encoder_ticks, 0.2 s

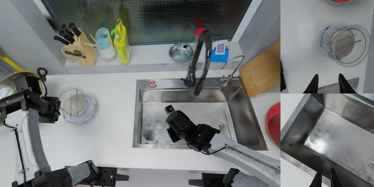R joints 52 78 51 -35 10 19, 226 -71 331, 44 27 -86, 50 -86 -1, 17. L joints 27 77 88 -83 -5 -64, 233 444 473, 25 22 -94, 97 -1 25, 37. Camera -1 0 1068, 48 12 -87, 6 -99 -10
2639,2934,2633,1655,2167,2264,17,2353,2926,3055,1107,1995,1320,37

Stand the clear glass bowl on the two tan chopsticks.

2639,2934,2633,1655,2167,2264,17,2348,2933,3062,1091,1991,1311,38
